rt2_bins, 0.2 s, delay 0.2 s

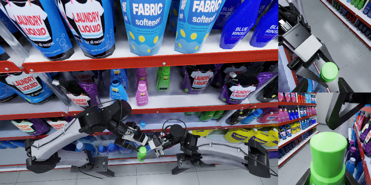R 5 2 245, -35 94 -5, 93 35 7, 46. L 25 10 324, -37 -66 -65, -87 50 -1, 49. Camera -136 -3 969, 54 1 -84, -3 -100 -3

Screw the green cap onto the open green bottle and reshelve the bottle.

0 129 128 126 126 129 125 250 128 128 128 128 127 128 118
